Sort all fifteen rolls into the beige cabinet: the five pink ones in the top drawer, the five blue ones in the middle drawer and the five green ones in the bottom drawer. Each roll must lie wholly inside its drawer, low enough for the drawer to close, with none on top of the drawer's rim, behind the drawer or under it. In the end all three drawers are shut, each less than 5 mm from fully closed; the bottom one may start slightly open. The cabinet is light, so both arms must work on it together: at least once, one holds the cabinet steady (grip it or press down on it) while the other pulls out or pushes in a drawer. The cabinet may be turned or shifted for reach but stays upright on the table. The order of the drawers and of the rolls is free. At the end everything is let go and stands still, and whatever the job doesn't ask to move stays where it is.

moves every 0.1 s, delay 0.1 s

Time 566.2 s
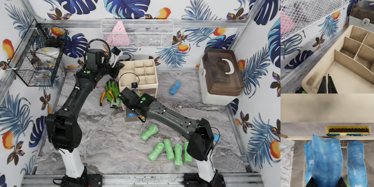C556 R494693365495581558599498510027 L477664407564544563569505427005

L497526495490498502500
R502504501 L497527495489498502500
R503508501 L497526495489499502500
R503516501 L497527495489499502500
R504524501 L497526495490499502500
R504525502 L497526495489499502500
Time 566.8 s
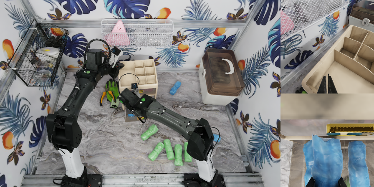C556 R494697365496582558599498510027 L477664407564544563569505427005

R502522504 L497527495489499502500
R501517505 L497526495490499502500
R501515505 L497526495490499502500
R501511504 L497526495490498502500
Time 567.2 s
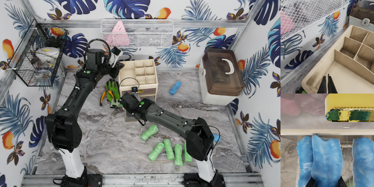C556 R494702365495581558599498510028 L477664407564544563569505427005

R503508503 L497527495489499502500
R504507502500499498514 L497526495489499502500
R505507501499499498512 L497526495490499502500
R505508501499499498507 L497526495490499502500
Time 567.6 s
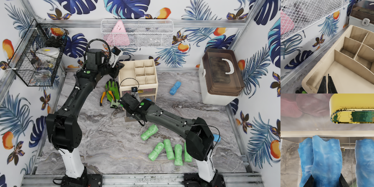C556 R493703366494580559599500510040 L477664407564544563569505427005

R506508500499499497500 L497526495489499502500
R506509500498499497500 L497526495489499502500
R506509499498499497500 L497526495490499502500
R506503498498499497500 L497526495490498502500
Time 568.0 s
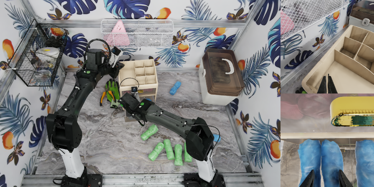C556 R493703366494580560599500510040 L477664407564544563569505427005

R506496498498499497500 L497526495489498502500
R507483497498499497500 L497527495489499502500
R506470496498499498500 L497526495489499502500
R516472496498501497500 L497526495489499502500
R528481495497503496500 L497526495490499502500
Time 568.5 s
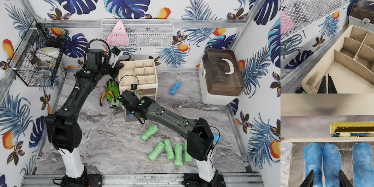C556 R493696367493580560599501510040 L477664407564544563569505427005

R543492494495505495524 L497526495490499502500
R553489496496507497524 L497526495489499502500
R558486498497508499513 L497526495490499502500
R557487499497508500500 L497527495489499502500
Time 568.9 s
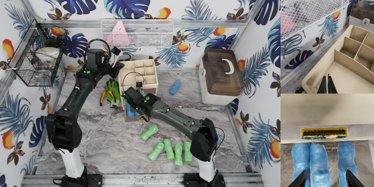C556 R505693367500581558600497504063 L477664407564544563569505427005

R553491499496508500500 L497526495490499502500
R552496499495507500500 L497526495490499502500
R539499496495504500500 L497526495490498502500
R538501497495505500500 L497527495489498502500
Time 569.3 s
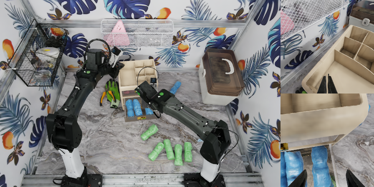C556 R520690371507581558600497492063 L477664407564544563569505427005

R538501500495505501500 L497526495489499502500
R544502502495507501500 L497527495489499502500
R537502500495505501500 L497526495490499502500
R534503503496506501500 L497526495490499502500
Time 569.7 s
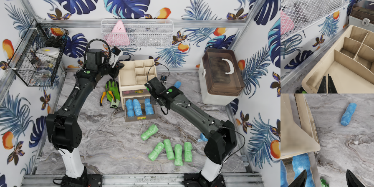C556 R532690374512582555598497482063 L477664407564544563569505427005

R532506507496506501500 L497526495490499502500
R536510512496508501500 L497527495489499502500
R530510510496506501500 L497526495489499502500
R524514515496506501500 L497526495490499502500
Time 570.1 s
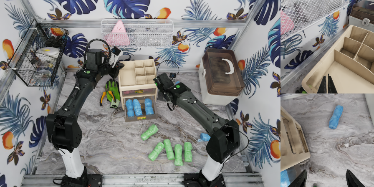C556 R543690379518582554596498472063 L477664407564544563569505427005

R519519521496507501500 L497526495490499502500
R519523529497508502500 L497526495490499502500
R516517524498507502500 L497526495489499502500
R516515525499507503500 L497526495490499502500
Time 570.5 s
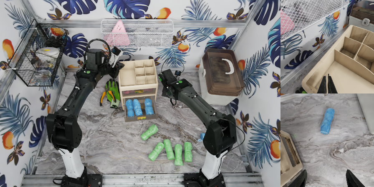C556 R549696387524584550593495464063 L477664407564544563569505427005

R513514529500508503500 L497526495490498502500
R514518535501509502500 L497526495490498502500
R513518527499507502500 L497526495489499502500
R514519525499507501500 L497527495489499502500
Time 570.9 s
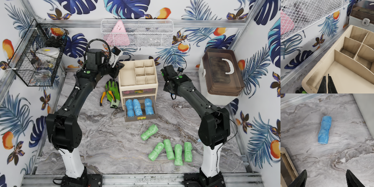C556 R553701397526583549590497456063 L477664407564544563569505427005

R514517528500507500500 L497526495490499502500
R515519535501509500500 L497526495490499502500
R514518525499507500500 L497526495490499502500
R516521523498507499500 L497527495489499502500
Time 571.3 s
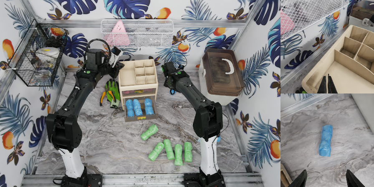C556 R555705408529582549587499450063 L477664407564544563569505427005

R516519520498506499500 L497526495489499502500
R515517523499506499500 L497527495489499502500
R515519517497505499500 L497526495490499502500
R514520511496504499500 L497526495490498502500
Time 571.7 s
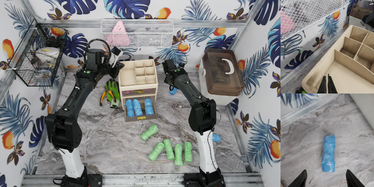C556 R557709416531581549584500446063 L477664407564544563569505427005

R512519506496503499500 L497527495489498502500
R511518503496503499500 L497526495489499502500
R510516502497502499500 L497526495490499502500
R509515500497502499500 L497526495490499502500
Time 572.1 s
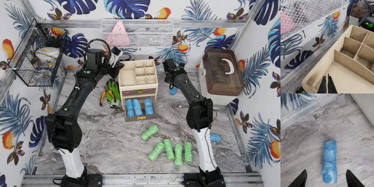C556 R559713419533581548583499444063 L477664407564544563569505427005

R508515499497501499500 L497527495489499502500
R508517499497501499500 L497526495489499502500
R507520499497501500500 L497526495490499502500
R507520498496501499500 L497527495490499502500
